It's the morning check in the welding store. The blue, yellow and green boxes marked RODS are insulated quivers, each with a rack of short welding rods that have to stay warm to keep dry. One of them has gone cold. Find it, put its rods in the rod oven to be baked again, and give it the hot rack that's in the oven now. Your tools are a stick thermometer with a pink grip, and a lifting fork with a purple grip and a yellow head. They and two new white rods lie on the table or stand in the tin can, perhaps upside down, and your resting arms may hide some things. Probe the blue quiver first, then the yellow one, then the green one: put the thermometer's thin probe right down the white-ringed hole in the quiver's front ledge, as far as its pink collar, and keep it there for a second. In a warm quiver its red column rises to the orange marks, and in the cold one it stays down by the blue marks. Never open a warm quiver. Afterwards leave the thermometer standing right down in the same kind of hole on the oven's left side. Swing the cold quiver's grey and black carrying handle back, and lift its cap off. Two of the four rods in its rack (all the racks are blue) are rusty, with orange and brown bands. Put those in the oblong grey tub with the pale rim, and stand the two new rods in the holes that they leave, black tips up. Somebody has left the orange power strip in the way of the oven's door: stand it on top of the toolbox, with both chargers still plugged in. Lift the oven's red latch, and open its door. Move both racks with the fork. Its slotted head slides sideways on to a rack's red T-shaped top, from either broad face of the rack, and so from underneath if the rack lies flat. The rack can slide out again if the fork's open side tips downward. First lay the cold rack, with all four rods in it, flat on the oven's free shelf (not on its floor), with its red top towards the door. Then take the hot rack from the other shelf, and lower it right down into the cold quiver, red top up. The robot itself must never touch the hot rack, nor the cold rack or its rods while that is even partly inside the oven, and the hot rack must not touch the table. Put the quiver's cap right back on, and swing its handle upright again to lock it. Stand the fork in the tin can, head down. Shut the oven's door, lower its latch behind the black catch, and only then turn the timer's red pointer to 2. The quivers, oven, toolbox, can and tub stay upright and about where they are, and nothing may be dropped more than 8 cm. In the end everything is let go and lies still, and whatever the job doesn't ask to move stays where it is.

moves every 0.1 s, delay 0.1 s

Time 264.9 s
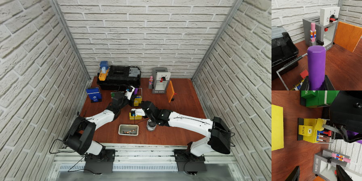C552 R516676355468559574490420559056 L502670377565521573575499434020

R509501503486497529500 L506482515526502478490
R508500502486497529500 L502478511522501483490
R507499503486496529500 L499473503517501488490
R506498502486496529500 L496464497514501491490
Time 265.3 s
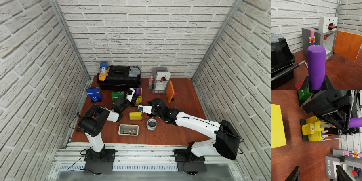C552 R524679358457560567511429570056 L505674382568501573573498432020

R506498502487496529500 L495468497511500494490
R506498501487496529500 L495479498507500496490
R506497502487495529500 L495483499506499497490
R506495502487495529500 L495486499505499497490
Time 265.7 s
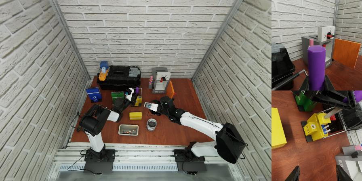C552 R531683360445557561528444578056 L505669381568492572573499431020

R506494502488495529500 L497489499503499498490
R506494501488495529500 L498494499
R506496501488494529500 L499498499
R500495500491494522500 L499502500
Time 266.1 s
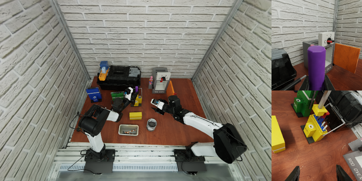C552 R537685363433549556542463583056 L504665381568487572573501432020

R499497499491494520500 L499505500
R500497499492494519500 L500505500
R503499499492495518500 L500505500
R502500499493495514500 L500503500
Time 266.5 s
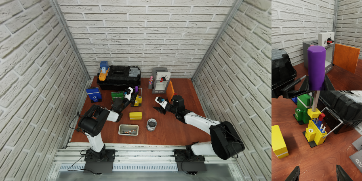C552 R540685364425541553548478585056 L504665381568487572573501432020

R499497498494495512500 L500503500
R499496498495495512500 L500503501
R502499499495496512500 L500503501
R503502499494496511500 L500502501
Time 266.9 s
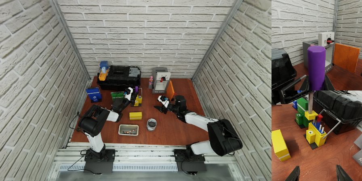C552 R542685365421535550549487586056 L504665381568487572573500432020

R503502499494496511500 L500502501
R501500499495496510500 L500502501
R499499498496496507500 L500502501
R497499497498496505500
